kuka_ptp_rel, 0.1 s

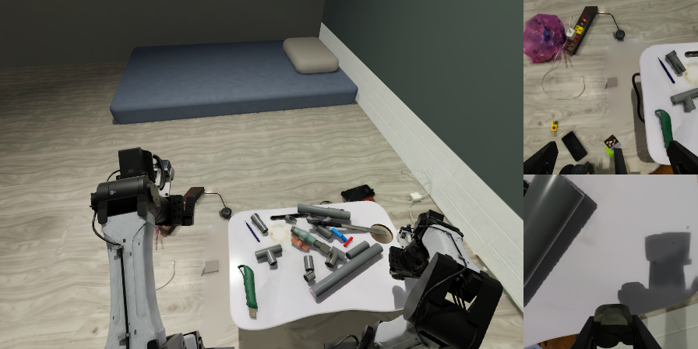R joints -35 87 56 -59 0 -15, 206 -375 74, 2 -1 -100, -34 -94 1, 32. L joints 13 76 98 -84 7 12, 274 272 313, 48 -1 -88, -1 -100 1, 95. Camera -103 72 847, 69 -4 -72, -4 -100 2

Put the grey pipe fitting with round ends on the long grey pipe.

R: PTP_REL {A1 -0.08, A2 1.05, A3 -1.38, A4 1.86, A5 -0.21, A6 -0.17}
R: GRIP(28.1)
